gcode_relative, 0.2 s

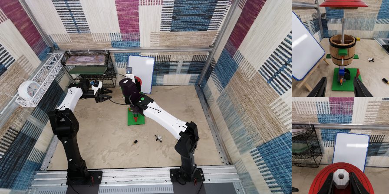R 444 14 388, 98 5 -17, 6 -100 1, 24. L 446 167 249, 8 -99 -15, -100 -8 -1, 45. Camera -107 -65 902, 62 -1 -78, -2 -100 -1

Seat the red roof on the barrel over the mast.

T1 G91 G1 X0.2 Y0.2 Z-4.7 A0.2 B0.0 C-0.1 S0.0
T2 G91 G1 X0.0 Y0.0 Z0.0 A0.0 B0.0 C0.0 S45.8
